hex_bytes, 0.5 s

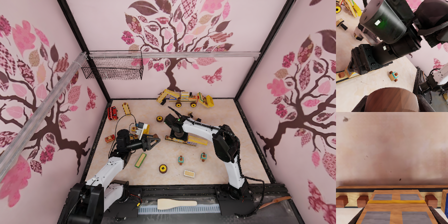R 75 829 457, 6 97 24, 97 0 -24, 63. L -65 690 366, 93 15 35, 36 -67 -65, 51. Camera 887, 0 77 63, 100 0 0

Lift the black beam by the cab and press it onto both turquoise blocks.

7A89B45E67EF80B81576C80080080080080080098D
